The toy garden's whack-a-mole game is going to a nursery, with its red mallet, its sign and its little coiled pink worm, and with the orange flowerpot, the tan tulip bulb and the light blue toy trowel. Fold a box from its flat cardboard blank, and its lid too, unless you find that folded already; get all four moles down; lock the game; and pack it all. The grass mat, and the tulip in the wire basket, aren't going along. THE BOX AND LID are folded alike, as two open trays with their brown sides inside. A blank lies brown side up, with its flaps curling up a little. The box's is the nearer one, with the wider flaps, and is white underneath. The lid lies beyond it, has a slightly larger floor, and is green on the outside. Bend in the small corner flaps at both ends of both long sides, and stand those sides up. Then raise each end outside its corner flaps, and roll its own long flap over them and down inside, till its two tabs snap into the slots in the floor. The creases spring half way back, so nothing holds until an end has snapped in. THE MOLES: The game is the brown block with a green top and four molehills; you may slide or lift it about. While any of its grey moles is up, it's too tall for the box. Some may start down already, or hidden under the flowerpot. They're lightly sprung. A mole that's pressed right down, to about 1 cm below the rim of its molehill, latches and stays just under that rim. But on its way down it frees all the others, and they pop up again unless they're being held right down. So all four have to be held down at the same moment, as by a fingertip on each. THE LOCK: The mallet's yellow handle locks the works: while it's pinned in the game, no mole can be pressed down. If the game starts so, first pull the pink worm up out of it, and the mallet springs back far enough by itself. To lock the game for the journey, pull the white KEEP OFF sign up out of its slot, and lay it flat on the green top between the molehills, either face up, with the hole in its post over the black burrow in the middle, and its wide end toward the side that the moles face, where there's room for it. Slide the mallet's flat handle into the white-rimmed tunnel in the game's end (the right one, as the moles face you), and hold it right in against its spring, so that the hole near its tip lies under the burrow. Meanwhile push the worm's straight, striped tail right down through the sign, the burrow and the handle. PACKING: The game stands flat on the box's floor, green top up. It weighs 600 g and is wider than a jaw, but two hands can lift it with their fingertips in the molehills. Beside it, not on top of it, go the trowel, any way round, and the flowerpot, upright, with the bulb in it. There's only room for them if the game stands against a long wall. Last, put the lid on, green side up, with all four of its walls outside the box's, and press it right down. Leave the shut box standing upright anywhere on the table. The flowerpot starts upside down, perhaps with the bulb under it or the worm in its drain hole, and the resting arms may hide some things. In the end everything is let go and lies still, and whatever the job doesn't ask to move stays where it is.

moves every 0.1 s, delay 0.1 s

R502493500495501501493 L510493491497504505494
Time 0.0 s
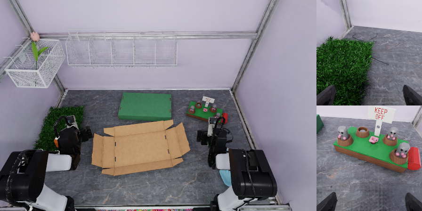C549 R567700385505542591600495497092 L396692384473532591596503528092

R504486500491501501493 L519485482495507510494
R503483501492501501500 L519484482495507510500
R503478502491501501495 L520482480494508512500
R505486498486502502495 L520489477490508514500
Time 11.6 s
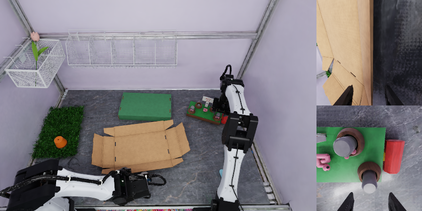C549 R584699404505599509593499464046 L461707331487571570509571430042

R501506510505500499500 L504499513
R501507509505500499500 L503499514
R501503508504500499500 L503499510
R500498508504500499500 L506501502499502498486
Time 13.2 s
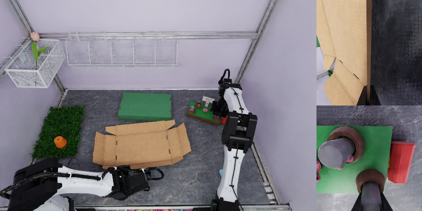C549 R584703405505599511593500464022 L461708335488569572509573432002

R501494504 L504506494496501499500
R501494504 L504506494496501499500
R501494504 L504506494496501499498
R501494504 L504506494496501499498
R501494504 L504506494496501499498
R501494504 L504505494496501499498
R501494504 L504505494497501500498
R501494504 L503505495497501500498
R501494504 L503505495497500500498
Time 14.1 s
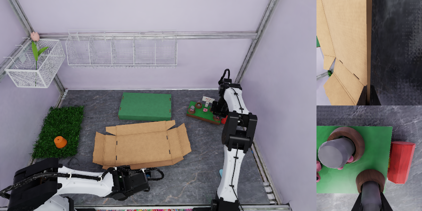C549 R584703405505599511593500464022 L461708334489569572508573432002

R501495504 L502505496497500500498
R501495504 L503505496497500500498
R501495504 L503504496496501500498
R501495504 L502504496496501499498
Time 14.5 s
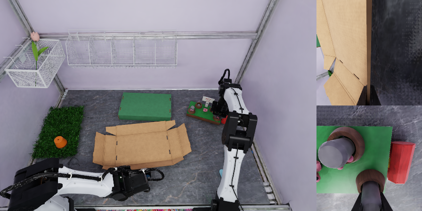C549 R584703405505599512593500464021 L461708334489568572508573432002

R501495504 L502504496496501499498
R501495504 L502505496496501500498
R501495504 L502505496496501500498
R501495504 L503504496496501500498
R501495504 L503504496496501500498
R501495503 L502505496496501500498
R501495504 L502505496496501500498
R501495503 L503504496496501500498
R501495504 L503504496496501499498
R501495504 L503505496496501499498
R501495504 L503505496496501500498
R501495504 L502505496496501500498
R501495503 L502505496496501500498
R501495500501499500490 L502497500489501498498
R500494496 L501489504483501497498
R500494487500496500490 L503489493477503497498
R500495478500494500490 L505491482475504497498
R500495470499491501490 L505494472476506498498
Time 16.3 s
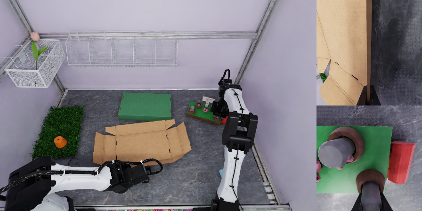C549 R584703404505599514594500465021 L462706334490580559511560421002

R499495465498489501490 L504495468476506498498
R498495466498488501490 L504493468476506497498
R497494469499486501490 L503492468476506497498
R495495470499486502490 L503492468476506497498
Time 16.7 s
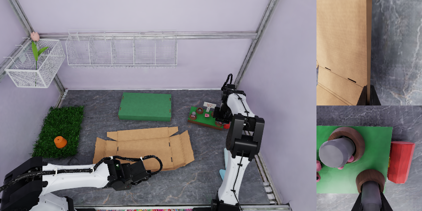C549 R586703393505599513596499471022 L463705325494591540507541409002

R495495470499485502490 L503492468476506497498
R486495473499484502490 L503492471478505497498
R477495477499483502490 L503493474480505498498
R470495480499482503490 L503493476481505498498
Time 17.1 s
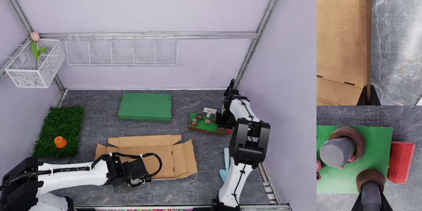C549 R586702385505599513598498480022 L463705318496598521504521402002

R465496481499481503490 L504493478482505497498
R458498485498483504490 L503495484486503498498
R454498489498486504490 L503497490491502498498
R452498493499489505490 L503497494494502498498
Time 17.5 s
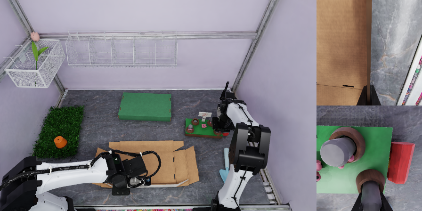C549 R578702381506599514600495492022 L463704313498600509502509400002

R452499493499492505490 L503498497496501499498
R453499493498494505490 L503498498497501499498
R453499494498495505490 L503499499
R450498494498497505490 L503500499
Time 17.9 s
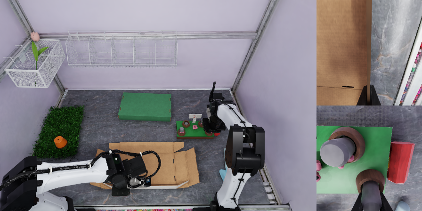C549 R566702380505599515600495500022 L463705312498600507501507400002

R447499493498498506490 L503502499
R458499493498499506490 L503502499
R457499493498500505490 L502504499
R456499493498501505490 L502506499
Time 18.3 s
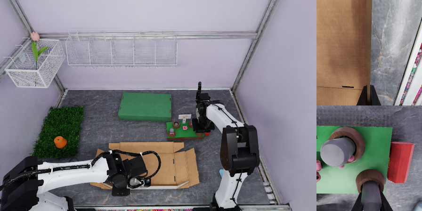C549 R554702380504599515600495503022 L463705312497600507501507400002

R463499494498502505490 L502506499
R457499495497501505490 L502508499
R454499496497501505490 L502510499
R462499498497501504490 L502510499
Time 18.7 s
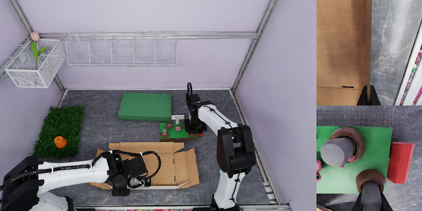C549 R544701378504599515600495502022 L463705312497600507501507400002

R457499500497501504490 L502512499
R454500500497501505490 L502514499
R462499501498501504490 L502514499
R457500499498501504490 L502516499
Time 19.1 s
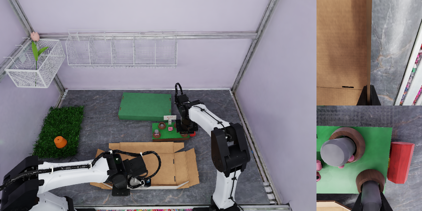C549 R532701378504599515600495503022 L463705312497600507501507400002

R454499499497501504490 L502519499
R462499501497502504490 L502519499
R458500500498501504490 L502521499
R458500498497502504490 L502523499
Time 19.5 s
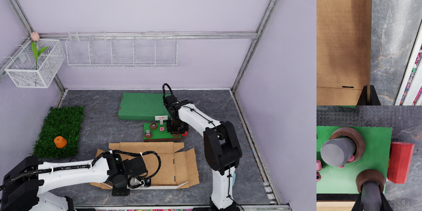C549 R522701378504599515600496503022 L463705312497600507501507400002

R462499499497502504490 L502523499
R462499498498501504490 L502523499
R467499495498501504490 L503522499
R471498495497501503490 L503522500
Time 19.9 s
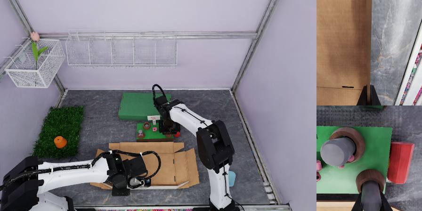C549 R513702377503599515600496503022 L463705312498600507501507400002

R477498497498501503490 L503522500
R478498498498501503490 L503522500
R480499498498501503490 L503522499
R480498498498500503490 L503522500
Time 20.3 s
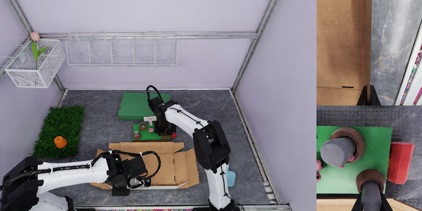C549 R509702376503599514600496502022 L463705312498600507501507400002

R479499498498500503490 L503522500
R480499498498500503490 L503522500
R480499498498500502490 L503522500
R480499498 L503522499
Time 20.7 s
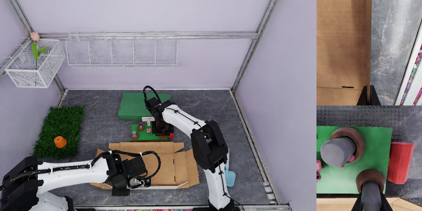C549 R506702376503599514600497501022 L463705312498600507501507400002

R483499498 L503522499
R486499499498499502490 L503522500
R490499499 L503522500
R491499500 L503522499
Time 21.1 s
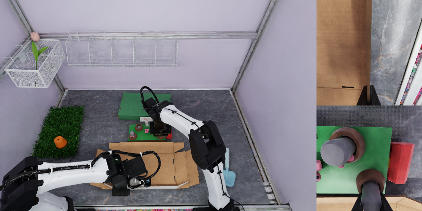C549 R504702375503599514600497501022 L463705312498600507501507400002

R490499500 L503522500
R491499500 L503522500
R491499500 L503522500
R491499500 L503522500
R491499500 L503522500
R491499500 L503522499
R491500500 L503522499
R492500499 L503522499
R494500498 L503522500
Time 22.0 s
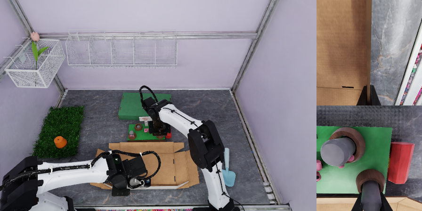C549 R503701376503599514600497502022 L463705312498600507501507400002

R496499498 L503522499
R496500498 L503522499
R497500498 L503522499
R497502494 L503522499
R497504490 L503522499
R497504484 L503522499
R498504477 L503522499
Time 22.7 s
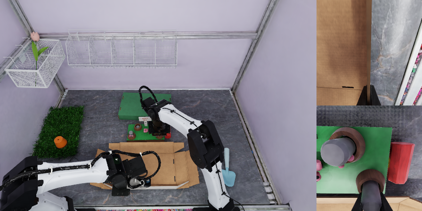C549 R502702375502599514600498501021 L463705312498600507501507400002

R500503472 L503522499
R501501468 L503522499
R502500466498497499490 L503522499
R503499465497497499490 L503522500
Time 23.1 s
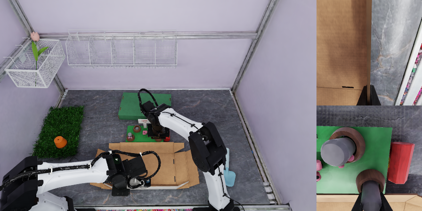C549 R501703372501598518600499499021 L463705312498600507501507400002

R504500462495498499490 L503522499
R504501459493498499490 L502523499
R503501458492497500490 L502523499
R501501460490497500490 L502523500
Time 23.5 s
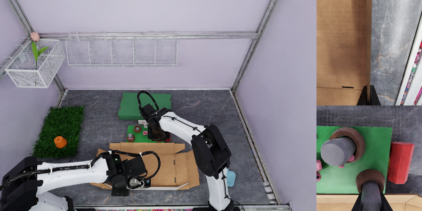C549 R502702371502597524600498498021 L463705312498600507499507400002

R500502459489496500490 L502523500
R500505457488496500490 L502523500
R501505455488496500490 L502523500
R500505453487496500490 L502523500
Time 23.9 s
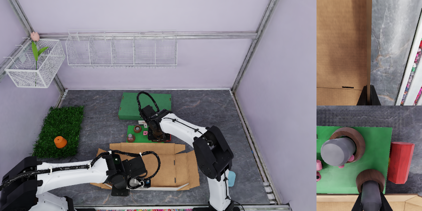C549 R502701369503597525600498498021 L463705312498600507498507400002

R501505456487496500490 L502523500
R503501467491496500490 L502523500
R503503471491497500490 L502523500
R503504472491497500490 L502522500
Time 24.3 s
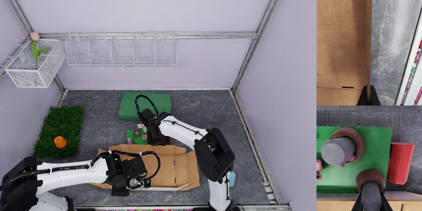C549 R501701364502598522600498499022 L463705312498600507498507400002

R503505473491497500490 L502522500
R503505473491497500490 L502523500
R503505473491497500490 L502523500
R504505473491497500490 L502523500
R504505473491497500490 L502522500
R503505473491497500490 L502522500
R503505473491497500490 L502522500
R503505473491497500490 L502523500
R503505473491497500490 L502523500
R503505473491497500490 L502523500
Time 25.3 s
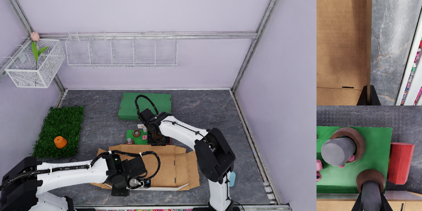C549 R501701364502598522600498499021 L463705312498600507498507400002

R503505475491497500490 L502522500
R503506481492498499490 L502522500
R503503490495498499490 L502522500
R502499495498497499490 L502523500498498499498
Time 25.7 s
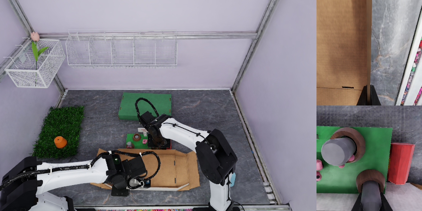C549 R502702359501599516600499498022 L463705312498600507498507400002

R502499495498496499490 L502523500498498499498
R501500496499497499490 L502523500498498500498
R501500497499498499490 L503522500
R500500498499499500490 L502522500
R500500499500500500490 L502522500498498499498
R500501499500500500507 L502523500498498499498
R501501498 L502523500498498500498
R501501498 L502523500498498499498
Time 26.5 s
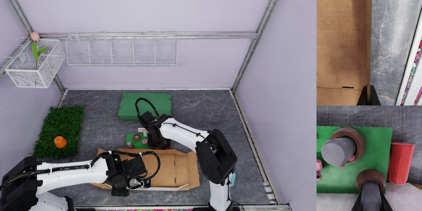C549 R502703359501599516600500498022 L463705312498600507498507400002

R501500498 L502523500498498499498
R501500498 L502523500498498499498
R501500498499500499514 L503522501498498499498
R501500498499500499514 L503522501498498499498
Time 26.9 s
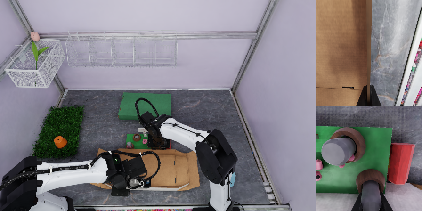C549 R501702358500599516600500498026 L463705312499600507498507400002

R501501498500500499510 L503522500498498499498
R506503502 L502523500
R508505504500501496500 L502523500498498499498
R508506504500501496500 L502522500498498499498
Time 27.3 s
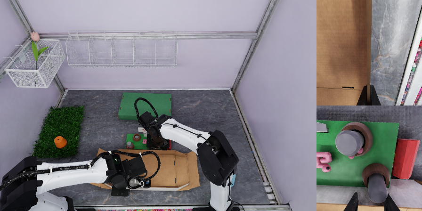C549 R500701357498599516600503499035 L463705312499600507498507400002

R508495502500501496500 L503522501498498499498
R508484501500501496500 L503522501498498499498
R508473500500501496500 L503522500498498499498
R508466500501501496500 L502523500498498499498
R519474495500502495492 L502523500498498499498
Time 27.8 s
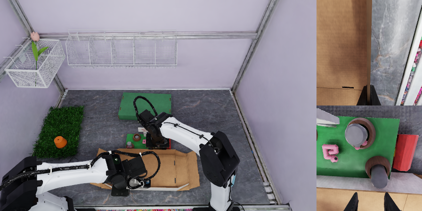C549 R498694355495599513600504501035 L463705312499600507498507400002

R530484490499503494492 L502522500498498499498
R539491485497503493487 L503522501498498499498
R542496483497503492491 L503522501498498499498
R542504479497503492488 L503522500498498499498
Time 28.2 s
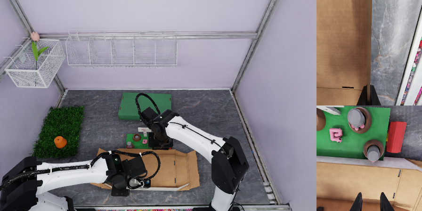C549 R503687348494599511600506502020 L463705312499600507498507400002

R541510476498503492493 L502522500498498499498
R535512482499503492500 L502523500498498499498
R532511483500503493495 L502522500498498499498
R529511486501503494495 L503522501498498499498
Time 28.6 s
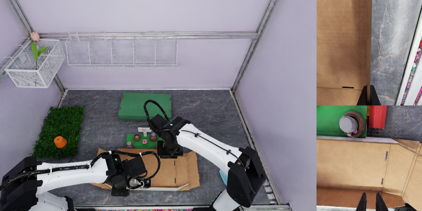C549 R513687338496600507600504501011 L463705312499600507498507400002

R529512485501503494500 L503522501498498499498
R521509494502503495500 L503522500498498499498
R517508497502503495492 L502523500498498500498
R517509498502503494492 L502523500498498499498
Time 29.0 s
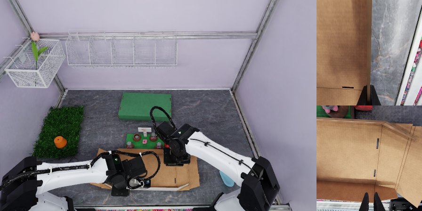C549 R518689331496600506600504501000 L463705312499600507498507400002

R518509497502503494500 L502523500498498500498
R517508498502503494500 L502522500498498499498
R515507501502503494500 L503522500498498499498
R515508501502503494500 L502523500498498500498
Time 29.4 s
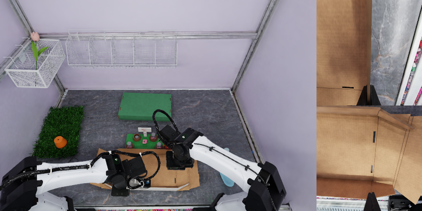C549 R520689327496600506600504501000 L463705312499600507498507400002

R515508501502503494500 L502523500498498499498
R516508501502503494500 L502523500498498500498
R515507502502502494500 L502522500498498499498
R513507504502502493500 L503522500498498499498
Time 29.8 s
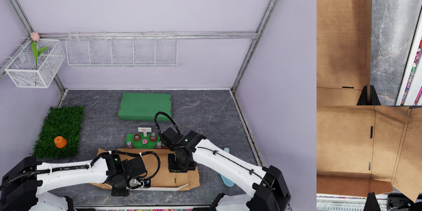C549 R522690325495600506600505501000 L463705312499600507498507400002

R511507506501502493500 L502523500498498500498
R510507507501503493500 L502523500498498500498
R511507508502503493500 L502523500498498500498
R511507509502503493500 L502522500498498499498
